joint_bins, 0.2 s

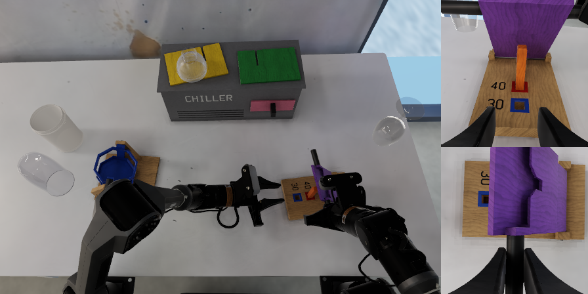R joints 20 54 -30 -4 48 12, 191 -252 129, 39 5 -92, 12 -99 0, 14. L joints -45 124 -54 45 -55 -19, 252 -136 67, 13 -94 -30, -99 -14 1, 35. Camera 6 -18 852, 44 4 -90, 1 -100 -4

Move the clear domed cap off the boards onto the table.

143 131 132 120 122 148 0 131 125 133 130 126 129 93
